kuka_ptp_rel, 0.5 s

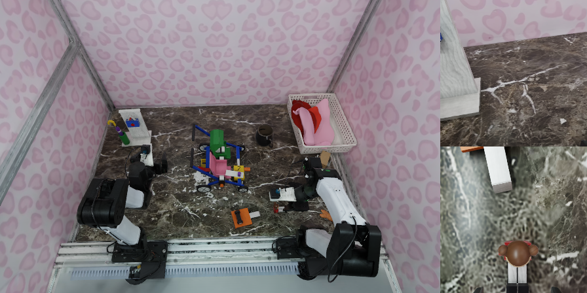R joints -5 63 37 -65 -24 -96, 152 -249 82, 2 41 -91, 100 0 2, 47. L joints -3 91 15 63 0 3, 376 288 107, 97 -4 -24, -6 -100 -6, 95. Camera -178 11 986, 55 -1 -83, -2 -100 0

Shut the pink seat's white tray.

R: PTP_REL {A1 23.62, A2 -8.63, A3 7.04, A4 3.74, A5 4.05, A6 42.33}
R: GRIP(41.5)
